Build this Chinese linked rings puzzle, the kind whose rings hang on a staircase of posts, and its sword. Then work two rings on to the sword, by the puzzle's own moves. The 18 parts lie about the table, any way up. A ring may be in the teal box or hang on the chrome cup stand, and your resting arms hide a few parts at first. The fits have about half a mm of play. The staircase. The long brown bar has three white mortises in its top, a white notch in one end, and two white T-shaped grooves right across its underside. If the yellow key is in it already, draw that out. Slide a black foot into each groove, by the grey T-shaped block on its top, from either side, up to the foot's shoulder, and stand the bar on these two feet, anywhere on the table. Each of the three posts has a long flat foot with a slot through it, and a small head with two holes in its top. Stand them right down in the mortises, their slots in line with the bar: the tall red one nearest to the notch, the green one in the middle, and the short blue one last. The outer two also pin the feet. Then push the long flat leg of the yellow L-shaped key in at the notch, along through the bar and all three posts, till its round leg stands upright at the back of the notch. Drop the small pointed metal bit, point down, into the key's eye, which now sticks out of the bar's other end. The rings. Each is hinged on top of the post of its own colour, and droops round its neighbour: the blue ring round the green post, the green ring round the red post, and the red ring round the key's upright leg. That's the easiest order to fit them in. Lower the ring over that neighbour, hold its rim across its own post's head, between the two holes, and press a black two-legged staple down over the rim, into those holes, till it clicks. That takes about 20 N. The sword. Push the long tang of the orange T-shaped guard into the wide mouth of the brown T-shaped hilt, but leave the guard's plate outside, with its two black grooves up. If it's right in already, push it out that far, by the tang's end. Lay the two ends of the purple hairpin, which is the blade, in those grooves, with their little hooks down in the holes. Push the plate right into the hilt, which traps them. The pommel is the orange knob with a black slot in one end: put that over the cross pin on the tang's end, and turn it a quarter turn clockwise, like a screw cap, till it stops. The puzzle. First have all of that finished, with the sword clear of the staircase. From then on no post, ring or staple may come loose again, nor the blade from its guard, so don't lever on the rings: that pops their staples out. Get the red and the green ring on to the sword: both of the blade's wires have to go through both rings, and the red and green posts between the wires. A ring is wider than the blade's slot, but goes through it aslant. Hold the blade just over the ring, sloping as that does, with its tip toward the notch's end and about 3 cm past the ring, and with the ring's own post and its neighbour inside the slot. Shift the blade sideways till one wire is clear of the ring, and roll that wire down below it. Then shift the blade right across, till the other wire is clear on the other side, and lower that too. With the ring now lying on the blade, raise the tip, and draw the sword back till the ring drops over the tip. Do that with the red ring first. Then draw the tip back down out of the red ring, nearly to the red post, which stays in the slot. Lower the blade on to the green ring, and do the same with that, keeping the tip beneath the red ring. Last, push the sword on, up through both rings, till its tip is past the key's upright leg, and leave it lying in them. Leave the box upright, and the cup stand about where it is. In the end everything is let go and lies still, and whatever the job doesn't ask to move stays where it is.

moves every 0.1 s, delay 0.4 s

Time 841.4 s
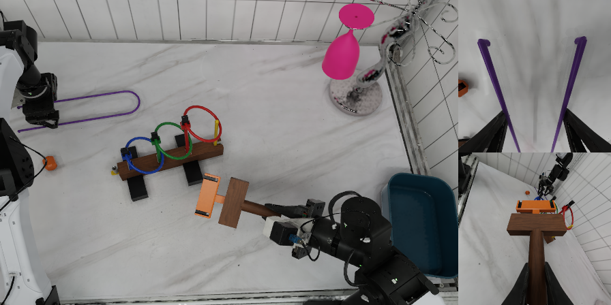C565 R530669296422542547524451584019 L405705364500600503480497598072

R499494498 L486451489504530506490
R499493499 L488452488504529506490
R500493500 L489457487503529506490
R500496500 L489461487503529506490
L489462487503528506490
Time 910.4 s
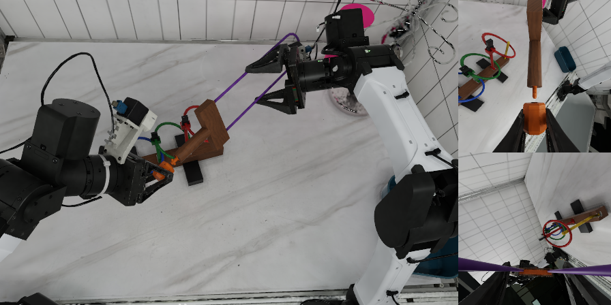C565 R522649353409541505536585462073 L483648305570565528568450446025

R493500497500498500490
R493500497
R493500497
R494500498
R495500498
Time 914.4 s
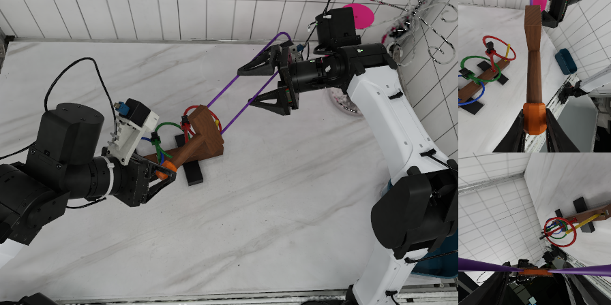C565 R519648351409542503539586466073 L485648306570564531569451446025

R495499493495499503490 L500494507519501518490
R495499493495498503490 L500495507519502519490
R495499493495498503490 L500495507519502519490
R495499493495498503490 L500495506518502519490
R495499494495499503490 L501495507518502518490
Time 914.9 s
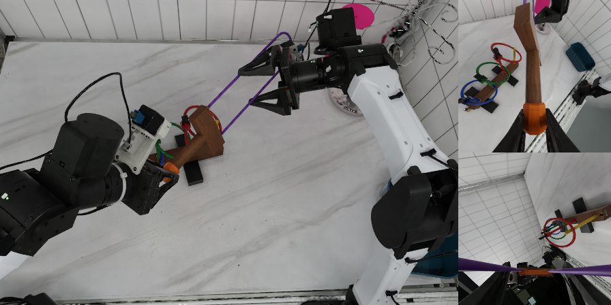C565 R519648351409542503539586467072 L485649306558571541575473440025

R495498494495499503490 L501495507518502518490
R495498494495499503490 L502495506518502518490
R495498494495499503490 L502495506518502519490
R495498494495499503490 L502495506517502519490
R495498494495499503490 L502495506517502518490
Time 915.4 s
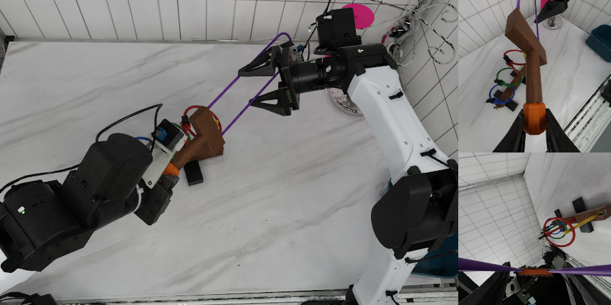C565 R519649351409542503539586467072 L484648306541573554577504436025

R495498494495499503490 L503496505517502518490
R495498494495499503490 L503496505517503518490
R495498494496499503490 L503498505516502519490
R495498494496499503490 L504499505516502519490
R495499495496499503490 L504500505516502519490
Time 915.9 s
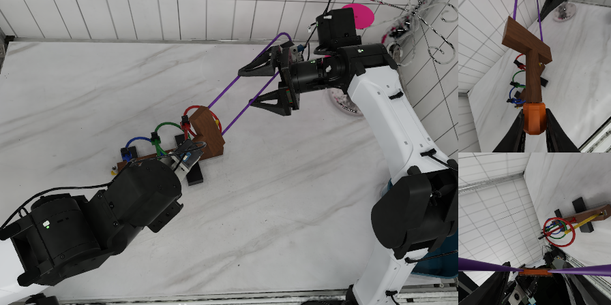C565 R519649351409542503539586466072 L484648307524569568571535439025

R495499494496498503490 L505501504516503519490
R495499494496498503490 L505501504516503518490
R495498494496498503490 L506501503514502516490
R495499494496499503490 L506501503512502514490
R495499494496499503490 L506501503509502512490
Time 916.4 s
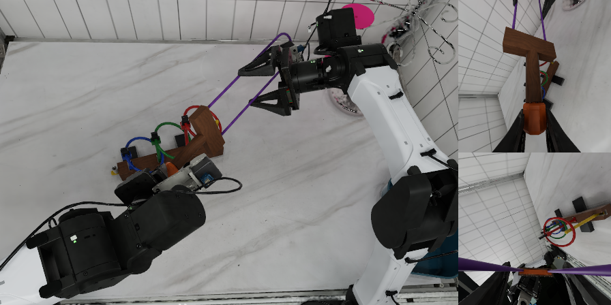C565 R519649351409542503539586466072 L483646307510559580558562447026

R495499494496499503490 L506502502507502510490
R495499493495498502490 L507502502506502508490
R495499493495498502490 L507503501505502508490
R495499493496498502490 L507503501505503508490
R495499494496498503490 L507504501505503508490
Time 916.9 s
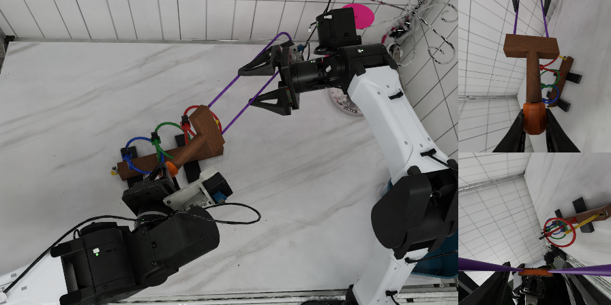C565 R519648351409542503539586466072 L483645308501546589543580458026

R495500494496498502490 L507504501504503508490
R495500494496498502490 L508504500504503508490
R494500493496498503490 L508504500504503508490
R494500494496498503490 L508504500504503508490
R495500493496498502490 L508505500504503508490
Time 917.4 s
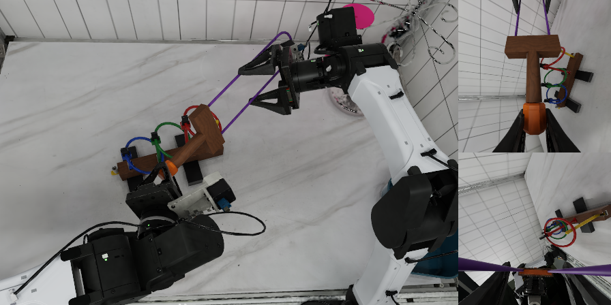C565 R519648351409542503539586466072 L483645308496538592535587465026

R495501493495498502490 L500500500500500500490
R495501492495498502490 L500500500500500500490
R495501492494498502490
R495501492494498502490
R495501492494498502490
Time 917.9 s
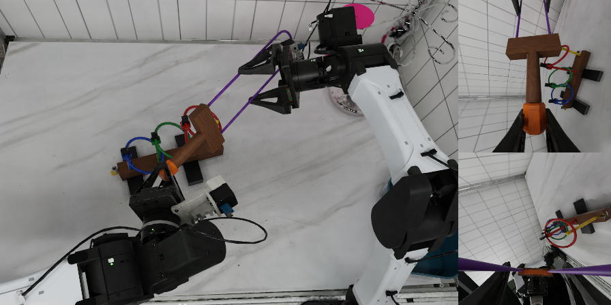C565 R519648352409542503538586467072 L483645308494532595530591471026

R495501492494498502490 L500500500499501501518
R495501492494498502490 L500500500499501501518
R495501493495499502490 L500500500499501502513
R501502503 L497501499499500503500
R506502508502503500490 L497502499499500503500
